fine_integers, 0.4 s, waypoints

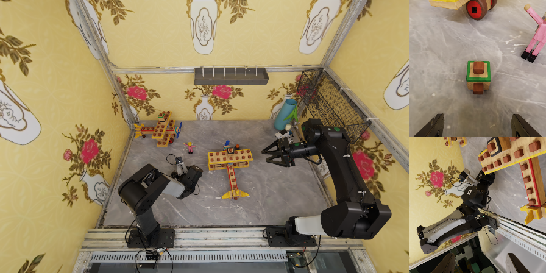R 236 -182 314, 13 85 -51, -19 -48 -86, 47. L 328 201 43, 80 32 -51, 37 -93 0, 65. Camera -141 58 882, 65 1 -76, 0 -100 -2
23551,-18248,31379,-20829,2863,-245,4692,32829,20141,4258,-25304,-4889,-14428,6488

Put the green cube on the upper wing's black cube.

23549,-18248,31368,-20829,2863,-245,4678,37957,22060,1668,-25247,-4698,-14639,6370
